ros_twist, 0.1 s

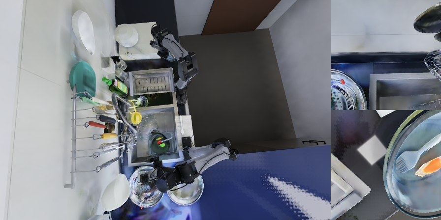R 96 -495 159, -14 -19 -97, -56 -80 24, 45. L 277 269 319, 84 -3 -55, -2 -100 2, 92. Camera 154 74 1065, -1 -16 -99, -100 9 0

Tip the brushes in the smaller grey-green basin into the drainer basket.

right_twist: {linear: {x: -0.004, y: -0.046, z: -0.090}, angular: {x: -0.10, y: -0.01, z: -0.22}}
right_gripper: {position: 0.044}
left_twist: {linear: {x: 0.000, y: 0.000, z: 0.000}, angular: {x: 0.00, y: 0.00, z: 0.00}}
left_gripper: {position: 0.092}
